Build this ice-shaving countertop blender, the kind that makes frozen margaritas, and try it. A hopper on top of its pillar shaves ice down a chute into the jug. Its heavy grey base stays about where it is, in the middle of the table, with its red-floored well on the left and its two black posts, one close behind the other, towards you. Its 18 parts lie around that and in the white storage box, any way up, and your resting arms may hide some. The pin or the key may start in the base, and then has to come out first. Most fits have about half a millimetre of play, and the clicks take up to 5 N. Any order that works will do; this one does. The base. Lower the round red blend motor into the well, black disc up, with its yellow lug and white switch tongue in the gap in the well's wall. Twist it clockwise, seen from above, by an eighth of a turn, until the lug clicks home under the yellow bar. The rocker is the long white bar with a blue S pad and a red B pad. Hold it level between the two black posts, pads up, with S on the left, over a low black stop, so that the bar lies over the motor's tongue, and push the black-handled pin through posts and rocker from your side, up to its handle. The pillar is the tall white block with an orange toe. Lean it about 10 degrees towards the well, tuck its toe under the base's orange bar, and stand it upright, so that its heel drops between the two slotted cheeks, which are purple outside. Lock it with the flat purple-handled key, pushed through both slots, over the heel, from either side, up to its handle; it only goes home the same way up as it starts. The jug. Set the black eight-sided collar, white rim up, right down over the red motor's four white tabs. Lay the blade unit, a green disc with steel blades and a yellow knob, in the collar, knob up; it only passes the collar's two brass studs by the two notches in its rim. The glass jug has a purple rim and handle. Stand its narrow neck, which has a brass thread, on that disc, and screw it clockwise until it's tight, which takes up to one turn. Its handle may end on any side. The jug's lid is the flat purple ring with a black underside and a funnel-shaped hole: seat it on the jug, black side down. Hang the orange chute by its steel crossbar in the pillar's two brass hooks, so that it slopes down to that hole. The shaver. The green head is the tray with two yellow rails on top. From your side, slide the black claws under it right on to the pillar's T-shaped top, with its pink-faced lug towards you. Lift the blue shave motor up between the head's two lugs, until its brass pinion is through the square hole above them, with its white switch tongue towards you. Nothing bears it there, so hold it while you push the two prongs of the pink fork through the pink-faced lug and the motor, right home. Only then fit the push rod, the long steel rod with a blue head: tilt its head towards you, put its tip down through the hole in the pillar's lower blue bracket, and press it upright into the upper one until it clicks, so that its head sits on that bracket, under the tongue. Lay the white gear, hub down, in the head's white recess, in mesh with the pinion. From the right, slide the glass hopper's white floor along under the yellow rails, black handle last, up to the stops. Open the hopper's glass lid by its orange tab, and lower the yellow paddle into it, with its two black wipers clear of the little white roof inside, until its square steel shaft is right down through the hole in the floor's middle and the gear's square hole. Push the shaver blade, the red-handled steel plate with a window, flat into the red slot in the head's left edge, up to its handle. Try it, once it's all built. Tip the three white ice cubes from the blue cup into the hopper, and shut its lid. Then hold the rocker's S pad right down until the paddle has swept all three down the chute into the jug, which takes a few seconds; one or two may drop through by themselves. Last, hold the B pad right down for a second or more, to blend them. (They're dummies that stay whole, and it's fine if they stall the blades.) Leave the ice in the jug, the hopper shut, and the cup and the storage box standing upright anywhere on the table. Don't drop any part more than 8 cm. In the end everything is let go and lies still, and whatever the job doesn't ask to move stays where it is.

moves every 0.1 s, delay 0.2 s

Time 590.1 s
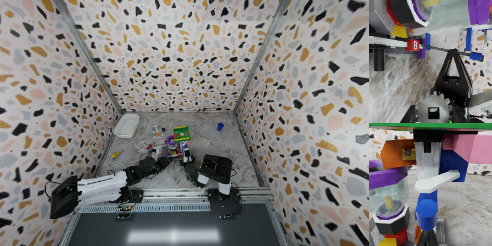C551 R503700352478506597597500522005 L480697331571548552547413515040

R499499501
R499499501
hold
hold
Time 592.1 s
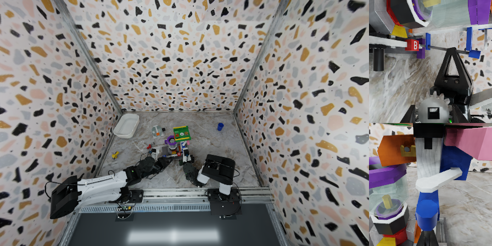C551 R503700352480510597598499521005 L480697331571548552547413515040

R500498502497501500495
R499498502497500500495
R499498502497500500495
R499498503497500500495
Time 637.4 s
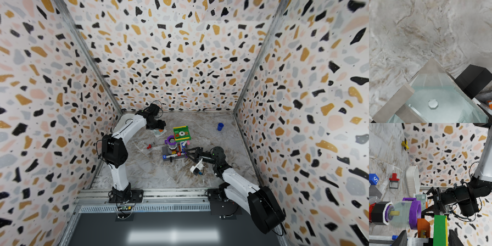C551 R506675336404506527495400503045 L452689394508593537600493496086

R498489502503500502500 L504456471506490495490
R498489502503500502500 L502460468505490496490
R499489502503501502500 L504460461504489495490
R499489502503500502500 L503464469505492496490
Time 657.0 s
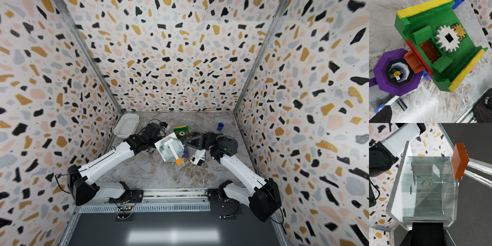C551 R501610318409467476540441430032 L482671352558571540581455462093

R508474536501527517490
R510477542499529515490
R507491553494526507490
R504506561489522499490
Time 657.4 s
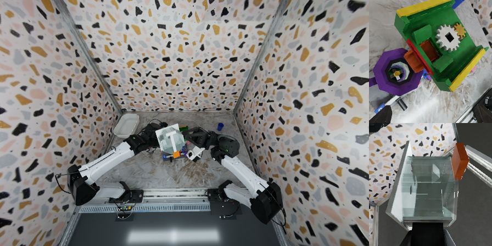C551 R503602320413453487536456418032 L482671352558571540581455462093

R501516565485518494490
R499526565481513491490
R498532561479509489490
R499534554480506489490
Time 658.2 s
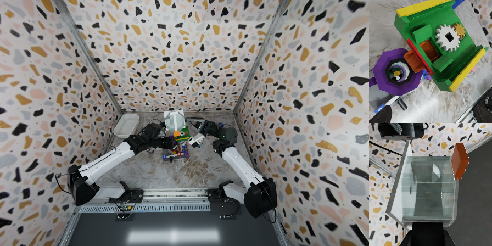C551 R506609346408463515511441420032 L482671352558571540581455462093

R509539538477499491490
R510537535478499492490
R512538533476498493490
R515539532475498493490
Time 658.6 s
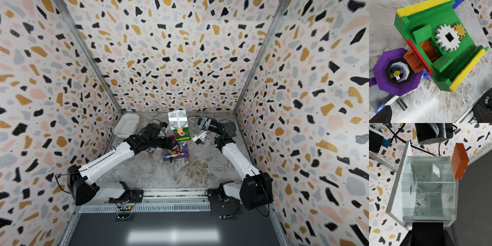C551 R509618357405474520504428430032 L482671352558571540581455462093

R515536529477498494490
R518538528476498495490
R520539527474497495490
R519536524476498496490
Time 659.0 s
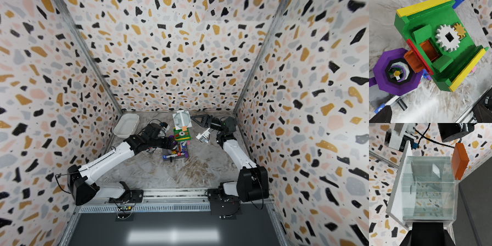C551 R514626365404484523500417444032 L482671352558571540581455462093

R521537523474498497490
R523539521473497498490
R521536518474497499490
R524538517473498500490
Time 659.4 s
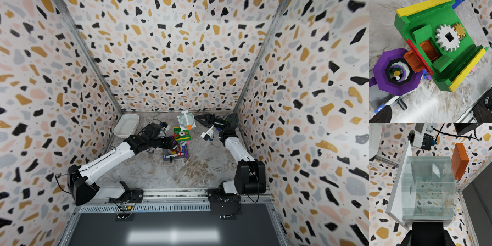C551 R521634371403492524497409458032 L482671352558571540581455462093

R525538513472498501490
R524534511474498502490
R520536508476499503490
R515535504479500503490
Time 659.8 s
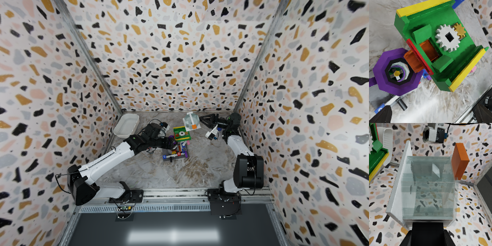C551 R529643376403497525497403475032 L482671352558571540581455462093

R512535502481501503490
R511536501482501503490
R508533501483501503490
R506531501486501503490
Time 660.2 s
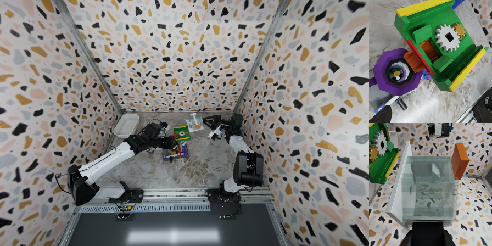C551 R534648378404498527498401486032 L482671352558571540581455462093

R503530501487500503490
R503529501489500502490
R503529501489500502490
R502528500489500502490
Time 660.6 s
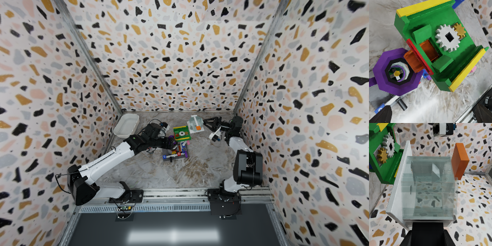C551 R535652378404498528499400490032 L482671352558571540581455462093

R502529501490500502490
R502527501489500502490
R502523501489500502490
R502520500489500502490
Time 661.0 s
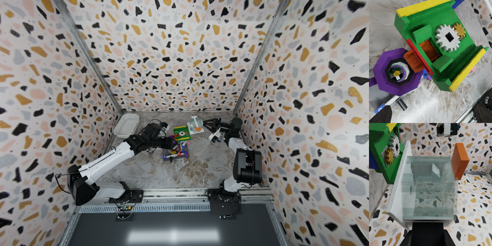C551 R535655378404498528500400490032 L482671352558571540581455462093

R502520500489500502490
R502520500489500502490
R502521501489500502490
R502521501488500502490
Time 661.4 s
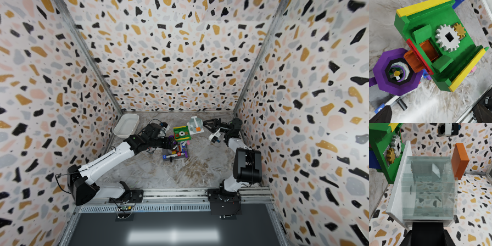C551 R535655378404498528500401490032 L482671352558571540581455462093

R502521501488500502490
R502521501488500502490
R502521501488500502490
R502521501488500502490
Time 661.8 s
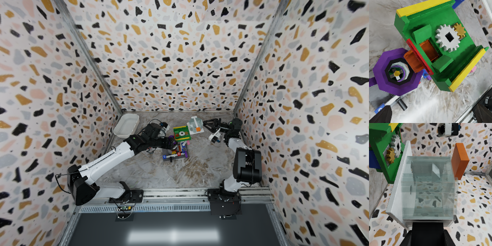C551 R535655378404497528500401489032 L482671352558571540581455462093

R502521501488500502490
R502521501488500502490
R502519501489500501490
R502512500492500501490
R501506499496500500490
R500503499
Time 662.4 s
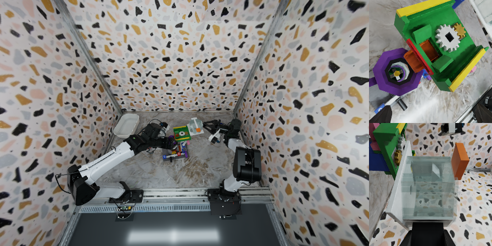C551 R536659378404498528501400497032 L482671352558571540581455462093

R500502499
hold
hold
hold
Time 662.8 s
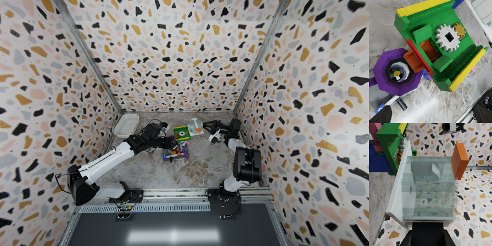C551 R536660378404499529501400500032 L482671352558571540581455462093

hold
hold
R500499499
R500498499
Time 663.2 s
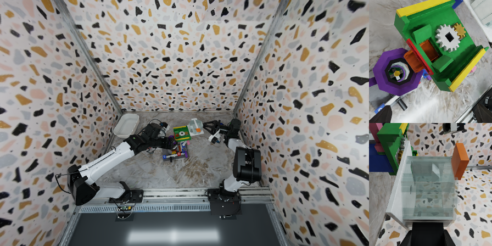C551 R536660378404499529501400501032 L482671352558571540581455462093

R500498499
R500500497
R500502495501502500490
R500502495
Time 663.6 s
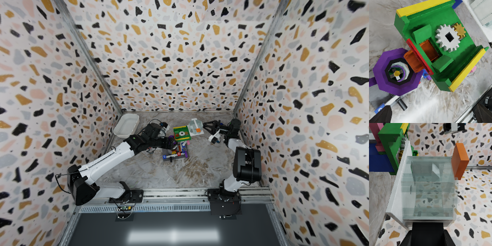C551 R536661378404499529501400500032 L482671352558571540581455462093

R499500494503502500490
R498500494502502500490
R499499496503502500490
R499496498503501500490
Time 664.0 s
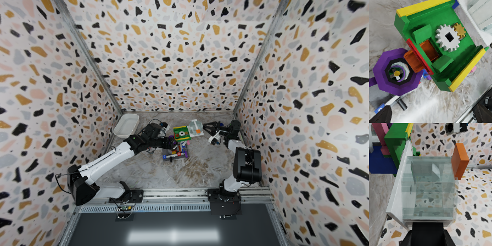C551 R536663377404499529501400501032 L482671352558571540581455462093

R499494499503501500490
R499494499
R499495499
R499495499
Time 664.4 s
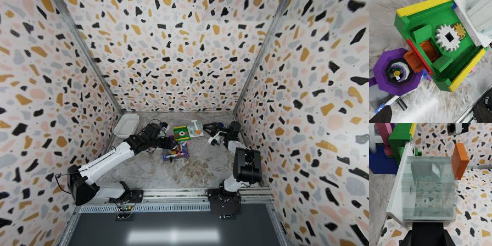C551 R536663376405499530501400500032 L482671352558571540581455462093

R499495499
R499495499
R499495499
R499495499
R499496499
R499497499
hold
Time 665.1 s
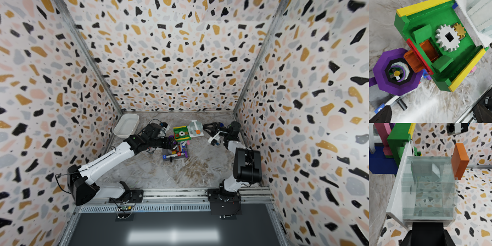C551 R536663376405499531501400499032 L482671352558571540581455462093

hold
hold
R500500501501500501490
R500500502
R500501502
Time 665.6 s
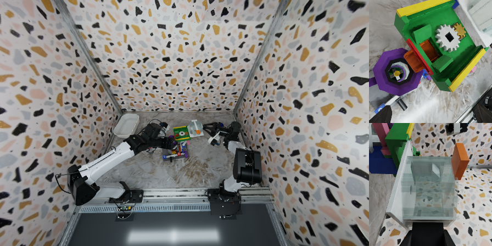C551 R536662376405499531501400499032 L482671352558571540581455462093

R500504503
R500507503
R500509503
R500511503497499501490
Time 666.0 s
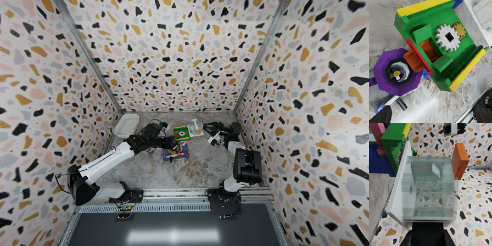C551 R536660376405497531501400496032 L482671352558571540581455462093

R500511504497499501490
R500511504497499501490
R500509502
R500509502
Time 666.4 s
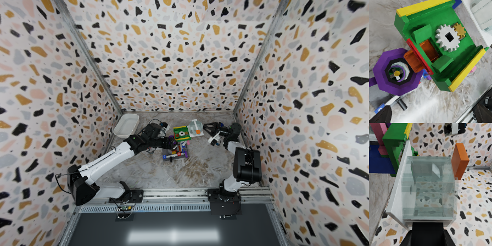C551 R536661376405497531502400496032 L482671352558571540581455462093

R500510502
R500511503
R500512503
R500512502497499500490
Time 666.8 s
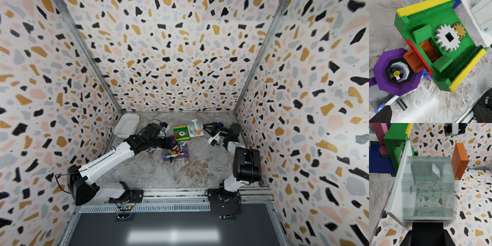C551 R536662376405497531502400495032 L482671352558571540581455462093

R500512502
R500511502
R500510502
R500510502
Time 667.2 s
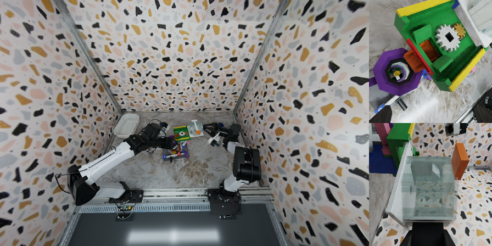C551 R536662376405497531502400496032 L482671352558571540581455462093

R500510502
R500510502
R500510502
R500508502
R500505501
R500504501
R500504500
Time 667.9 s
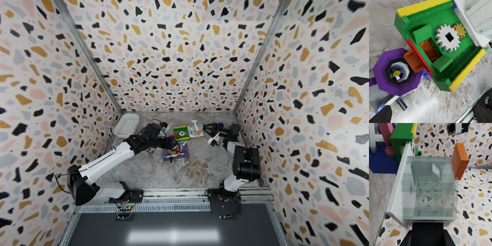C551 R536664376405497531502400498032 L482671352558571540581455462093

R500504500
R499504500
R499504500
R500504501
R500504501
R500504501
R500504501
R500504501
R500504501
R500503500
R500503500
R500500500
hold
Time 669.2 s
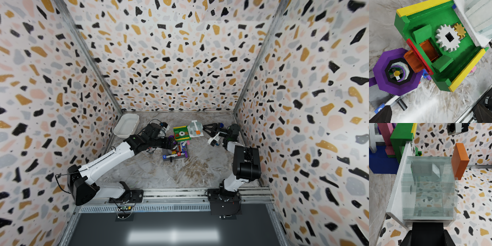C551 R536664376405497531503400499032 L482671352558571540581455462093

hold
R500499500
R501498500
R501498500
R499498500
R498498499
R497498499501500501490
R497498499
R496498498
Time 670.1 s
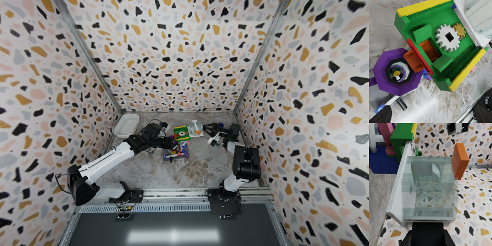C551 R536664376405497531503400499032 L482671352558571540581455462093

R495499498
R494499498
R492499498
R492499498
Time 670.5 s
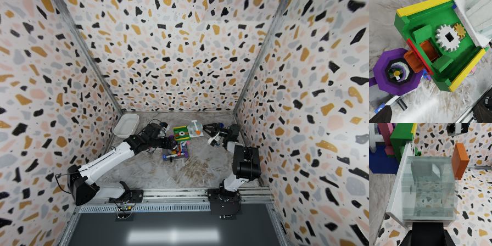C551 R535664376405497530503400497032 L482671352558571540581455462093

R491499497
R491499497
R491499496
R490499496
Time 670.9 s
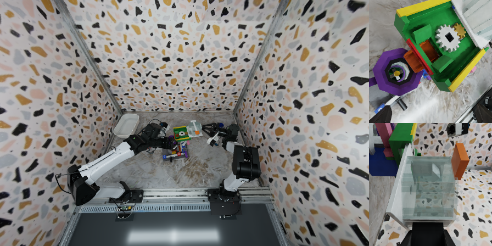C551 R534664376405497530503400498032 L482671352558571540581455462093

R489498496
R489498496
R489498496
R490498496
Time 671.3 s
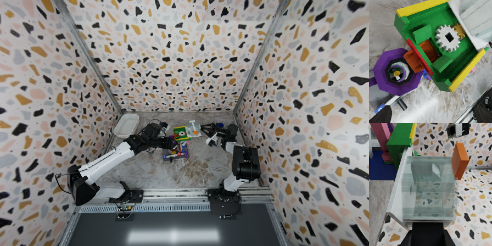C551 R532664376405496530503400499032 L482671352558571540581455462093

R489498496
R492499496
R494499496
R496499497
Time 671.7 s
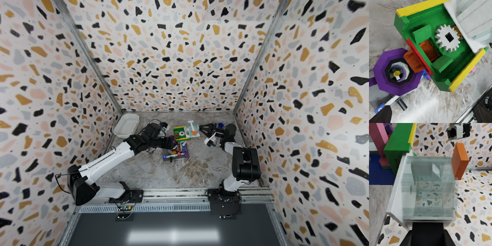C551 R529664375405497530503400499032 L482671352558571540581455462093

R496499497
R496499497
R496499497
R496499497
R496499497
R497499498
R498499498
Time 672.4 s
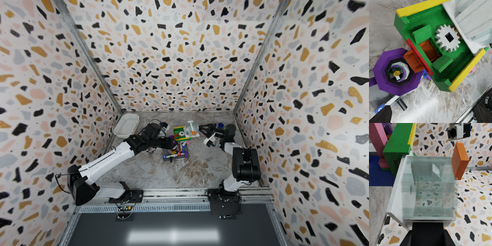C551 R529664375405496530503400499032 L482671352558571540581455462093

R499499499
R499499499
hold
R499499499
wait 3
R498499499
R496498499
R494498499
R493499498
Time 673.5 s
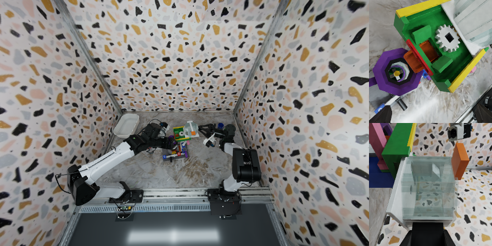C551 R528664375405496531503400499032 L482671352558571540581455462093

R491499498
R500500500
R500500500
R500500500
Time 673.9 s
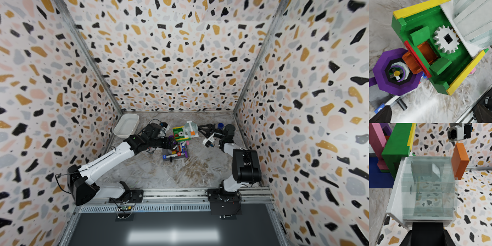C551 R527664374405497531503400499032 L482671352558571540581455462093

R501499499
R502499499
R503498499
R503498499
R503498499
R501498499
R500498499
R499498499
R497498499
R495498498
R493498497
R491498497
R490498497
R500500500500500500490
hold
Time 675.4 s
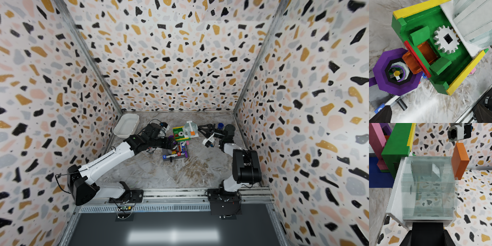C551 R527664374405497532503400499032 L482671352558571540581455462093

R500500500
R501499500
R501499499
R502498499
R503498499
R503498499
R504498500500499500514
R505499501500499500513
R504499501500499500511
R504499501
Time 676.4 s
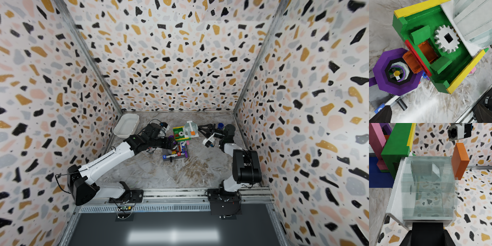C551 R528664374405497532503400498038 L482671352558571540581455462093

R503499502
R504499502
R504499502
R504499502
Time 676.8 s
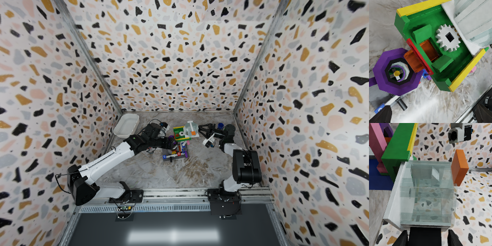C551 R527664374405497531502400497044 L482671352558571540581455462093

R504499503
R504499503
R503499503
R503499503
R503499503
R503499503
R503499503
R503499503
R502499503
R501499502
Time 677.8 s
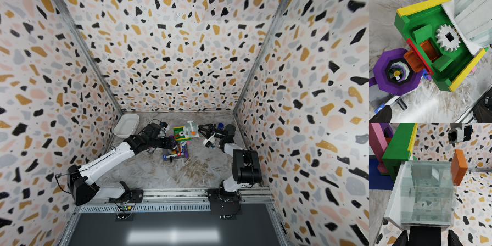C551 R528664374405497531502400497044 L482671352558571540581455462093

R501499502
hold
hold
hold
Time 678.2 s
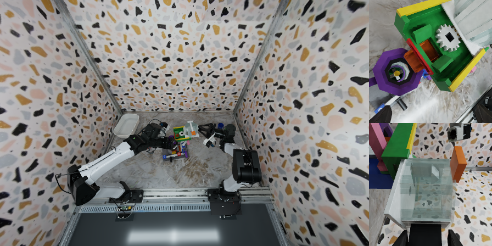C551 R528664374405497531503400499044 L482671352558571540581455462093

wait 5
R497500500
R495500500
R494500500
R494500500
R492500499
R492500499
R491500499
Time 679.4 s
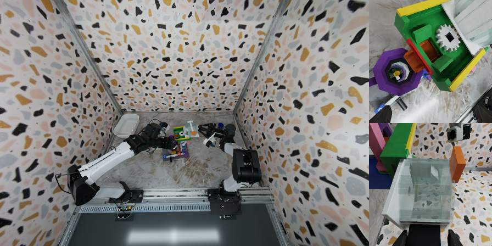C551 R528663374405497530503400498044 L482671352558571540581455462093

R491500499
R489500498
R488500497
R487500496
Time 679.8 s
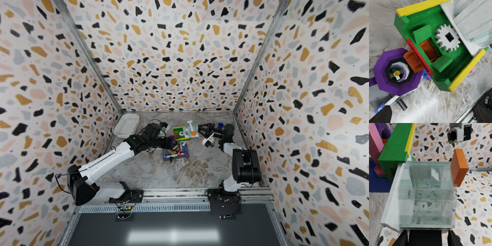C551 R526663374405497530503400499044 L482671352558571540581455462093

R486500495
R489501495
R489501495
R489501494
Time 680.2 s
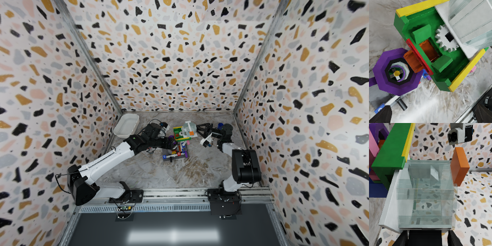C551 R523663374405497530503400498044 L482671352558571540581455462093

R489501494
R489501494
R490501494
R491501494
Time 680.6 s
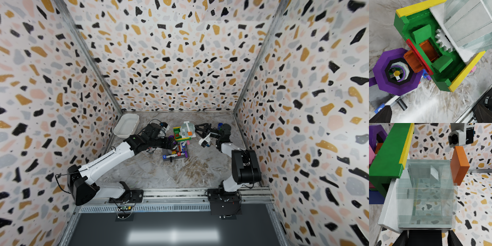C551 R521663374405497530503400499044 L482671352558571540581455462093

R490501493
R489502493
R490502493
R490502493
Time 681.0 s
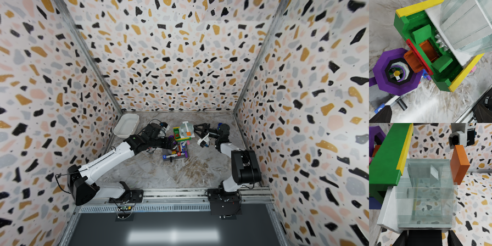C551 R519663374405497530503400499044 L482671352558571540581455462093

R490503493
R489503492
R489503492
R491503492
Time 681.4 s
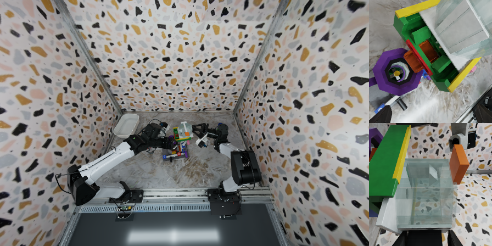C551 R516663373405497530503400498044 L482671352558571540581455462093

R492503493
R492504493
R492504493
R492504492
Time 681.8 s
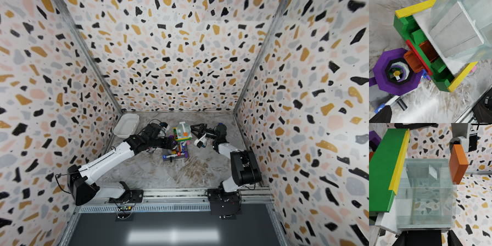C551 R514663373405497530503400498044 L482671352558571540581455462093

R493504492
R493503492
R493504492
R494504493
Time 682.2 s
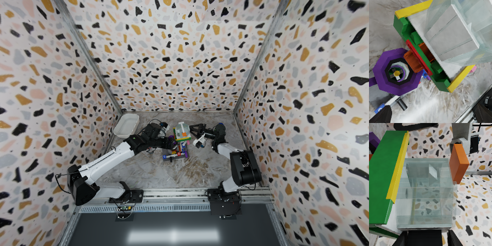C551 R512663373405497531503400498044 L482671352558571540581455462093

R496504493
R497504493
R497504493
R497504493
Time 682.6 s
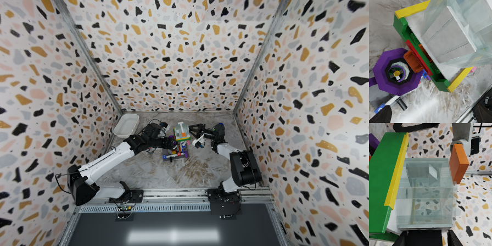C551 R511663372405497531503400498044 L482671352558571540581455462093

R497504493
R498503494
R498504496
R499504497
R499503497
